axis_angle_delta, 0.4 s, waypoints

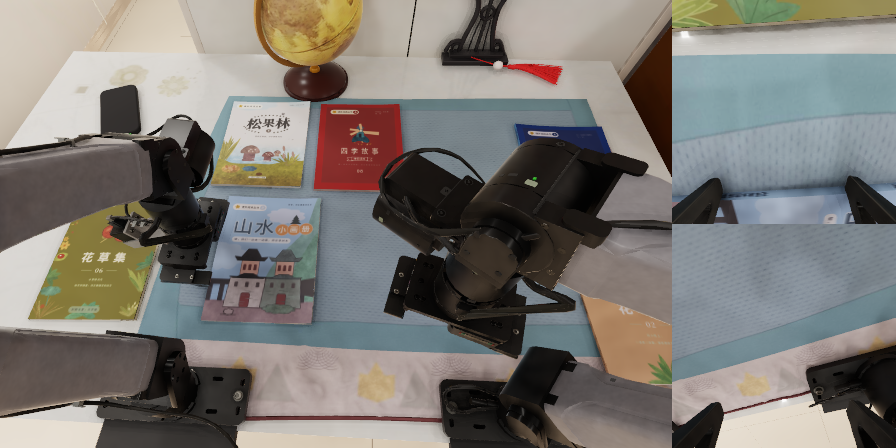R 87 -117 106, 0 -1 -100, -31 -95 1, 92. L 205 231 15, 5 6 -100, 100 -3 5, 92. Camera -45 -5 545, 51 5 -86, 5 -100 -2

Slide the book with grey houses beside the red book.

right position: 0.0 0.0 0.0; rotation: -0.12 -0.07 -0.99 0.1; gripper: 9.2
left position: -1.2 -3.9 0.0; rotation: -0.62 0.28 0.73 6.1; gripper: 9.2
